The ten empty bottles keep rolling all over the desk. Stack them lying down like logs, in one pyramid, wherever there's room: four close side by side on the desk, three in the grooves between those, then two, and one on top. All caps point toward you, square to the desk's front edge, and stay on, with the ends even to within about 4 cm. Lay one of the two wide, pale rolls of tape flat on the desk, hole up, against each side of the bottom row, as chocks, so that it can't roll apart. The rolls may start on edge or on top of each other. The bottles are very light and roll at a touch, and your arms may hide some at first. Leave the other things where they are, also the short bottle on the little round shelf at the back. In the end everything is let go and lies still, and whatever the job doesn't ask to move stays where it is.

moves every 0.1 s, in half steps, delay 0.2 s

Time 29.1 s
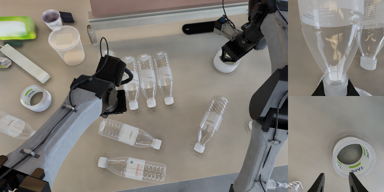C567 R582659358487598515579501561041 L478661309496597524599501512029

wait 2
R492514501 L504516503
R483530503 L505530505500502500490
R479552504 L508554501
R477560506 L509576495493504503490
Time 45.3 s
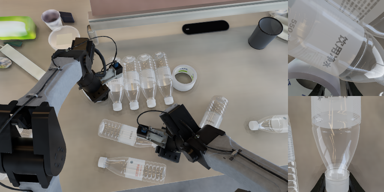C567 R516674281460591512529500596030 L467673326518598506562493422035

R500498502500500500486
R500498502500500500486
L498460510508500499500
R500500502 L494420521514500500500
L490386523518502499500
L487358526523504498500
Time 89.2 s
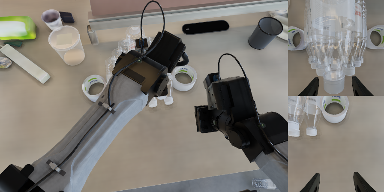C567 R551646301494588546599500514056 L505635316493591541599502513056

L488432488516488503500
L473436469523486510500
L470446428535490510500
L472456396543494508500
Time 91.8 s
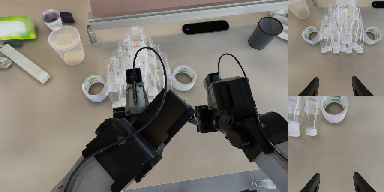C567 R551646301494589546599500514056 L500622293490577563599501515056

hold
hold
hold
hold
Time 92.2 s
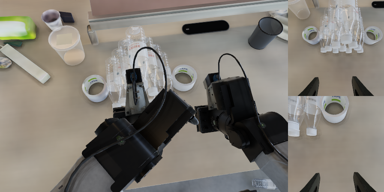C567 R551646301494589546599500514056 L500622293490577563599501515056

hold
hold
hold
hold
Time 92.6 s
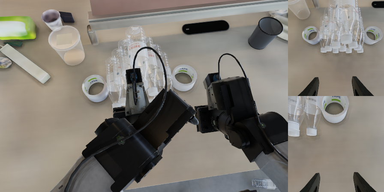C567 R551646301494589546599500514056 L500622293490577563599501515056

done
